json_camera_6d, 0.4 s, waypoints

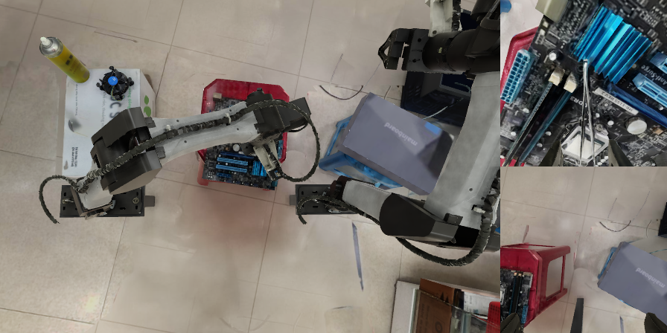R 299 -217 555, -10 -35 93, 99 2 11, 93. L 18 -66 773, -3 10 99, -91 42 -7, 36. Camera 808, 8 -12 -99
{"right": {"position": [0.299, -0.217, 0.555], "rotation": [0.055, -0.938, -0.342, 0.994, 0.018, 0.109], "gripper": 0.093}, "left": {"position": [0.018, -0.066, 0.773], "rotation": [0.422, 0.903, -0.077, -0.906, 0.417, -0.071], "gripper": 0.036}}

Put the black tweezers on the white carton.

{"right": {"position": [0.299, -0.217, 0.555], "rotation": [0.055, -0.938, -0.343, 0.994, 0.018, 0.109], "gripper": 0.093}, "left": {"position": [0.013, -0.061, 0.811], "rotation": [0.436, 0.897, -0.069, -0.895, 0.424, -0.139], "gripper": 0.036}}
